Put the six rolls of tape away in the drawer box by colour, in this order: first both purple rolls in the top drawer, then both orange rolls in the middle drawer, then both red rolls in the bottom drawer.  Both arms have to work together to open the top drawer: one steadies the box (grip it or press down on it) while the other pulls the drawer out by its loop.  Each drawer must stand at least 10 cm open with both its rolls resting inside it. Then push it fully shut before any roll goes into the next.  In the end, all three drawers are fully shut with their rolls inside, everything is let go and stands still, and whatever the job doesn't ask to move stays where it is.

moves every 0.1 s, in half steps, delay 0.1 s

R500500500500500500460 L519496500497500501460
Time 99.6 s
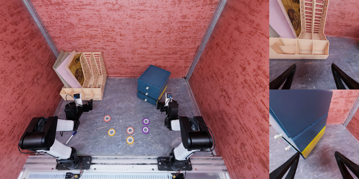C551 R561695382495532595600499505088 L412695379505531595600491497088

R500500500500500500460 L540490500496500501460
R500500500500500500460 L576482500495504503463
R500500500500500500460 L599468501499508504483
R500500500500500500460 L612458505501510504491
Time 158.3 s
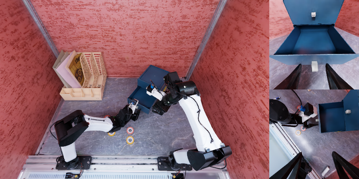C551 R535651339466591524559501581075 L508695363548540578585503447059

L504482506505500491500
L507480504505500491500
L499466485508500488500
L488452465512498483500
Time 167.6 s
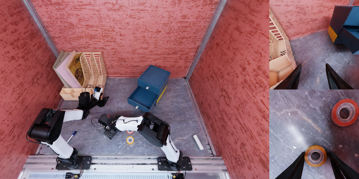C551 R462721329473594518552499585052 L448692388550536579585499447059

R500500494498498499489
R500500494498498499489
R499500496498498499489
R494470492498496506490
R487440489500496513490
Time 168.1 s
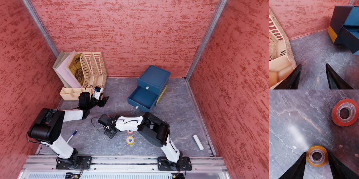C551 R462721329473595518552499585052 L448692388550536579585499447059

R498416499504496514490
R510396509507498517490
R534372532510500516490
R555364550510500509490
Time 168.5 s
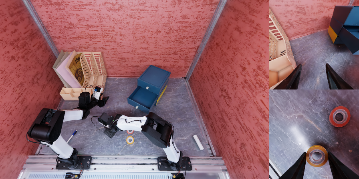C551 R462714329468593518552501586052 L448692388550536579585499447059

R577372567508502501490
R587378569506500494490
R585380568505498491490
R586380564504498489490
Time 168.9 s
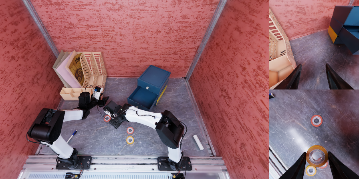C551 R473698340469593522555498583052 L448692388550536579585499447059

R586392564501498485490
R589406563497498482490
R592416566497496482490
R593428570495496482490
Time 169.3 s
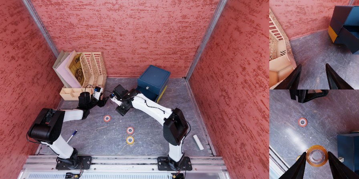C551 R487679356475593526558493581052 L448692388550536579585499447059

R598448574494496481490
R598456579493496483490
R598470580492498485490
R591478582492498487490
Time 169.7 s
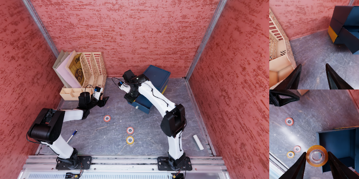C551 R502671372483595526561490579052 L448692388550536579585499447059

R566498568491498489490
R544512552490498491490
R519530525487496494490
R503536509487496494490
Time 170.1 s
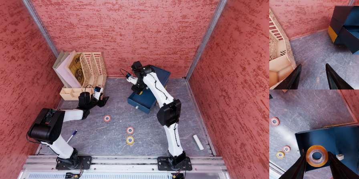C551 R511673385488596523563489577052 L448692388550536579585499447059

R496542499487496496490
R496544501487496496490
R496546501487498496490
R496552501487498496490
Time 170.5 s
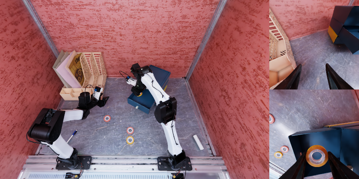C551 R510682386491598516562493578052 L448692388550536579585499447059

R496550499487498496490
R496550499487498496490
R497552497487498496490
R497554497487498496490
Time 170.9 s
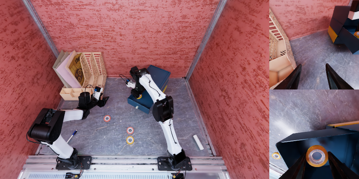C551 R510691386495599509562496579052 L448692388550536579585499447059

R494534498493496496490
R490520499
R492508499
R494502500
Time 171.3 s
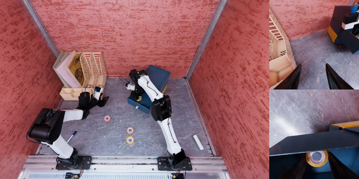C551 R510696386497600506561498579052 L448692388550536579585499447059

R494498500
R496496501
R496496501
R496496499
R496496499
R496496499
R496496499
R496496499
R496496499
R496496499
R496496499
R496496499503498499514
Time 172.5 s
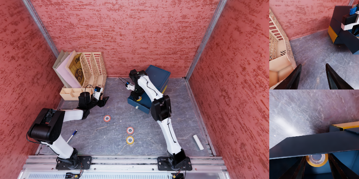C551 R510696386497600506561498579052 L448692388550536579585499447059

R498496499503498499509
R500496500500498500506
hold
hold
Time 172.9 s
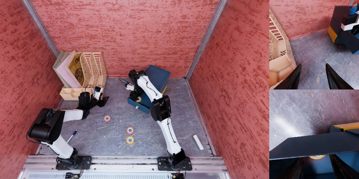C551 R509696386497600506560497580061 L448692388550536579585499447059

hold
R503500497
R501468496506500502500
R497436495516498503500
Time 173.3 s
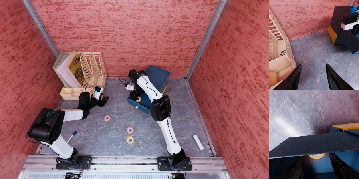C551 R509696386497600506560497580061 L448692388550536579585499447059

R500406494521498507500
R501378492528500511500
R503362490531500514500
R506366487529500514500
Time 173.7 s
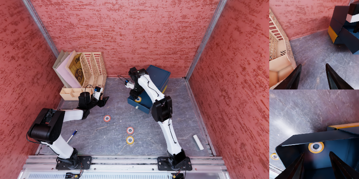C551 R509685386493599515560492580061 L448692388550536579585499447059

R509376486527500513500
R509384484527502513500
R502384480530504516500
R498380474534508519500
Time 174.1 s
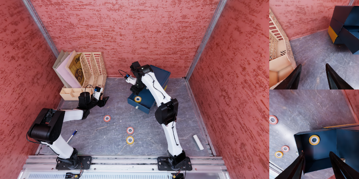C551 R510670384487596525560487579061 L448692388550536579585499447059

R484412440528510518500
R472446413520512517500
R462490386508514513500
R456510383504516514500
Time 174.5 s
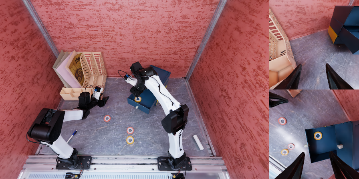C551 R507664369484594530562485577061 L448692388550536579585499447059

R458528385502518513500
R461538388499518515500
R465548396499518515500
R465556402501518517500
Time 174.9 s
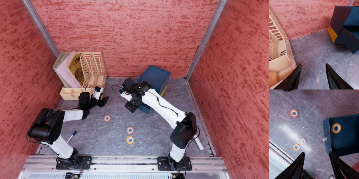C551 R501672349485596525563490577061 L448692388550536579585499447059

R466566405499518516500
R463572406498518518500
R462576412498516518500
R461580414499516521500
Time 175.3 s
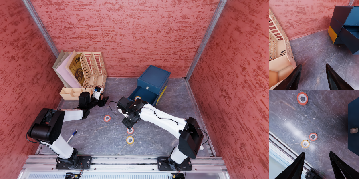C551 R498687329486597519565495576061 L448692388550536579585499447059

R468588431499514516500
R474596445498512512500
R487572475499510508500
R501554492501508504500
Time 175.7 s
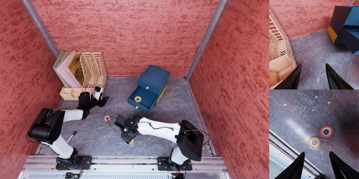C551 R496706314487598514566498575061 L448692388550536579585499447059

R499526504502506507500
R498510506502504507500
R494502506502504507500
R497500503503504505500
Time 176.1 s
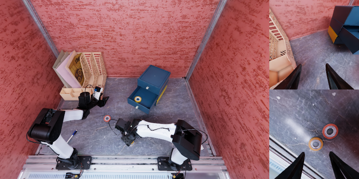C551 R496709314486598514566499575061 L448692388550536579585499447059

R499500504503504505500
R499502502501504504500
R499502502501504504500
R499502502
hold
R492522504504504506507
R487538506506506508507
R485550508505506510505
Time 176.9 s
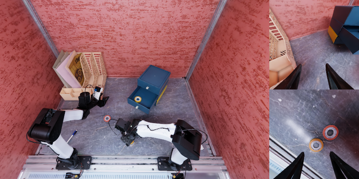C551 R496711315485598515567499574067 L448692388550536579585499447059

R485534508505506510500
R485524508505504510500
R488518504506502508500
R495524503504502506500
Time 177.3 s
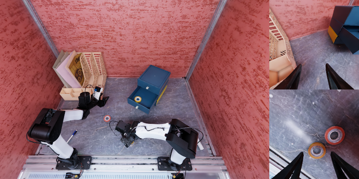C551 R495716315484598515567500574068 L448692388550536579585499447059

R501526498
R502522501
R499516502503504503500
R504512501501504503500
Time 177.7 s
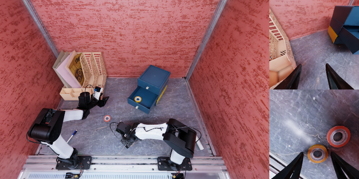C551 R495720315484598515567500574068 L448692388550536579585499447059

R508512501500502500500
R509510499
R509508499
R506506500
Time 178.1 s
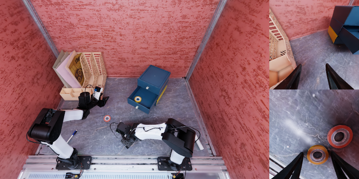C551 R496721314485598515567499574068 L448692388550536579585499447059

R504504501
R504504501
R502504501
R502504501
R503504499
R502504501
R504504501
R504504501
R504504501
R504504499
R504504499
hold
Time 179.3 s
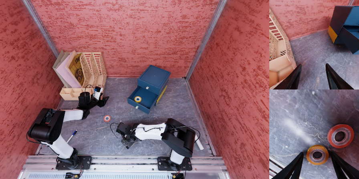C551 R496722314485598515567499574068 L448692388550536579585499447059

hold
hold
hold
hold
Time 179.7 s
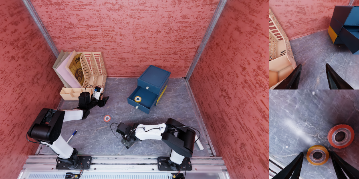C551 R496722314484598515567500574068 L448692388550536579585499447059

hold
hold
hold
hold
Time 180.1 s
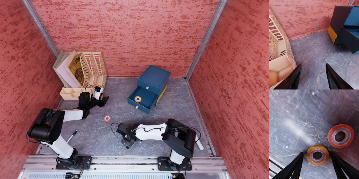C551 R496722314483597515567500574068 L448692388550536579585499447059

R502500501499502497472
R502500501499502497472
R502500501499500497484
R502500501499500497489
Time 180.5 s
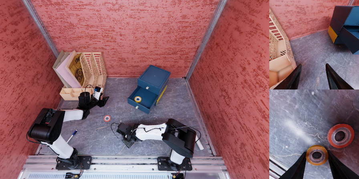C551 R496722314484597515568500573052 L448692388550536579585499447059

R502500501499500497489
R502500501499500497489
R492476506504500508490
R484450511509502518490
R490422518512502521490
R496400524517502520490
R517388545522502511490
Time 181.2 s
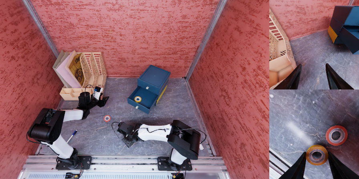C551 R495714315476595519568502573052 L448692388550536579585499447059

R532380563525500502490
R542372583527500496490
R550370590528500492490
R557376590527500488490
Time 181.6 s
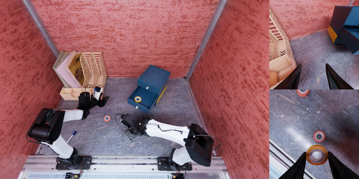C551 R501697326476592530571496570052 L448692388550536579585499447059

R561380590526498483490
R560388593523498482490
R558394599523496482490
R559406608523496482490
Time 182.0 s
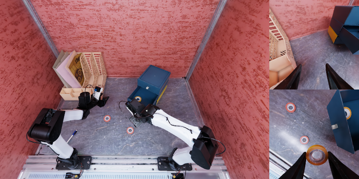C551 R509683340482590539573485567052 L448692388550536579585499447059

R559420614523496482490
R559430629526494485490
R553430641530494491490
R551442641530492493490
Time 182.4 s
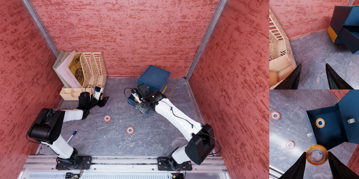C551 R521671360491587549574473562052 L448692388550536579585499447059

R547452640527492494490
R533478616518492495490
R519496595511494497490
R497514562503494499490
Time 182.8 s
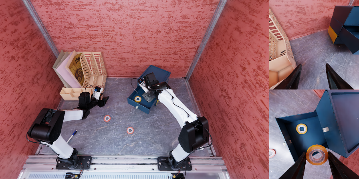C551 R531671377497585553573466559052 L448692388550536579585499447059

R486522544498494499490
R481526534498494499490
R482530530498494499490
R484532529496496499490
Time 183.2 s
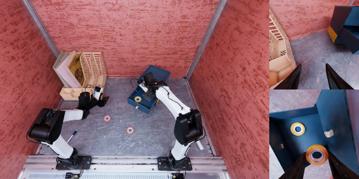C551 R530680380499588547571468562052 L448692388550536579585499447059

R483538526496496501490
R484542524494496500490
R484542524494496500490
R487542521494496498490
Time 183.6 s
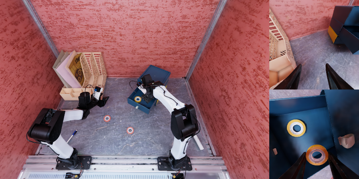C551 R530689381502592540570470565052 L448692388550536579585499447059

R487542521494496498490
R487530513494496498490
R491520503495496496490
R491506503
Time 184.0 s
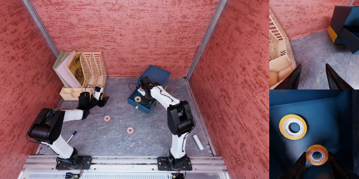C551 R530696381504594534570472566052 L448692388550536579585499447059

R492496506
R490496505
R489496507
R489496507
R491494508
R491494508
R491496508
R491494508
R489494507
R489494507
R491494508
R491494508
R489494507504496501514
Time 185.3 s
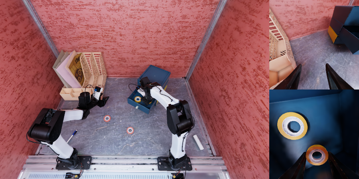C551 R530697381505594533569473567052 L448692388550536579585499447059

R491494508502496501509
R491494508504498501506
R489494507
R489494507
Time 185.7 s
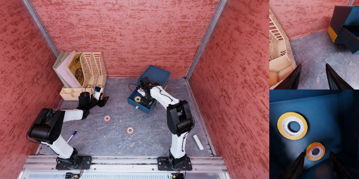C551 R530697381505594533569473567061 L448692388550536579585499447059

R489494507
R491494508
R483460513513494506500
R477424518524494510500
R480394517531494514500 L516492489504494499500
R483368513537494516500 L533482477507488498500
R489362509537496516500 L564484452507488498500
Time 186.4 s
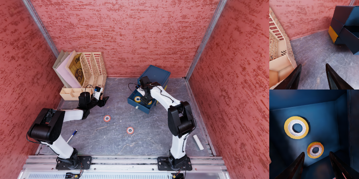C551 R529691381502592538569471566061 L449692388549536580585500448059

R492368504535496516500 L584484431506488496500
R494376500533496515500 L591486420506486496500
R497378495533496515500 L591490420504484495500
R497386476524496516500 L591502422501482498500
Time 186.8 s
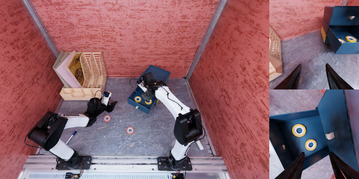C551 R529674380496585552571466561061 L469692373550535579584501446059

R499396458518494516500 L591508429497482501500
R498428422498492520500 L591516429494484504500
R497454394481490525500 L592526431494484506500
R496480364463488530500 L595528453493488508500
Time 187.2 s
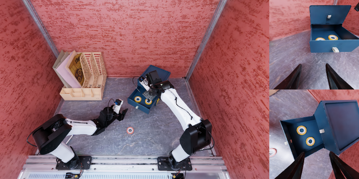C551 R530663373491583555572467561061 L487693361551536578584501445059

R498502346450486530500 L593528472495490509500
R495508353449486527500 L573522522496494507500
R494508370452486524500 L553518562496496505500
R490498415469488517500 L540518585496496507500
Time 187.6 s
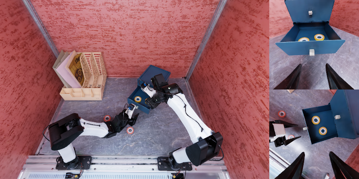C551 R530663351476591534570492571061 L507696358551538577583502444059

R489492450485490514500 L537518586496498507500
R491488476495494509500 L540520578495500509500
R492486487499496508500 L543522575493502508500
R495486490502496507500 L542524577493502508500
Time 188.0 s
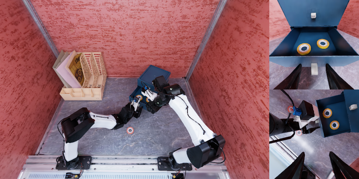C551 R529663346473593526569499572061 L514696372549538579585502447059

R494486492502496507500 L540526578493502508500
R494486492502496507500 L540528578495504509500
R496486494503496505500 L540528578495504509500
R496486494503496505500 L536522571495502509500
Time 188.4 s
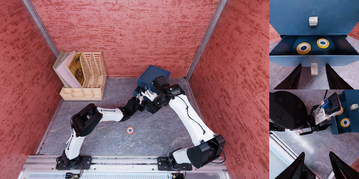C551 R529663346473593526569500572061 L522697386549538578585501447059

R496486494503496505500 L531514565496502507500
R496486494504496506500 L526494544499500502500
R496484494504496506500 L520474528505500497500
R496484494504496506500 L510480514
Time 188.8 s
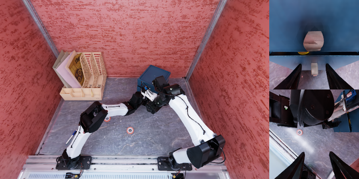C551 R529663346473593526569500572061 L528695394549537579585500447059

R495484496504496506500 L504490508
R495484496504496506500 L501502504
R495486496504496506500 L499506502
R495484496504496506500 L499506502
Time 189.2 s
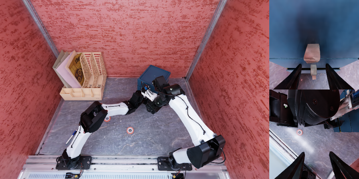C551 R529663346473593526569500572061 L529693394550536579585500447059

R495486496504496506500 L499506502
R495486496504496506500 L499506504
R495484496504496506500 L499506502
R495484496504496506500 L499506502
R495486496504496506500 L499506502
R495484496504496506500 L499506502
R495484496504496506500 L499506502
R495486496504496506500 L499506504
R495484496504496506500 L494478481506500496472
R495484496504496506500 L486450460510498489473
R495486496504496506500 L473464443511500487485
